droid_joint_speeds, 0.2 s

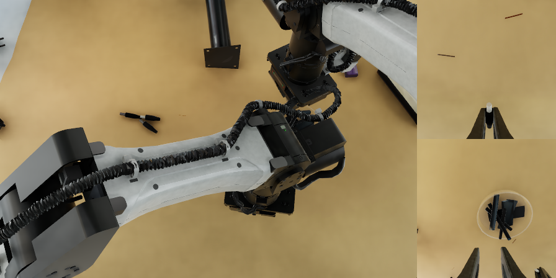R joints 27 118 97 -69 0 88, 351 -133 83, -1 0 -100, -88 -48 1, 25. L joints -65 126 98 -61 0 -57, 180 -70 32, 1 0 -100, -14 -99 0, 9. Camera 2 -3 711, 40 2 -92, 1 -100 -1

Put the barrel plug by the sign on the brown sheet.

[0.00, 0.00, 0.00, 0.00, 0.00, 0.00, 0.72, -0.04, 0.07, 0.04, 0.04, 0.00, -0.20, 0.96]
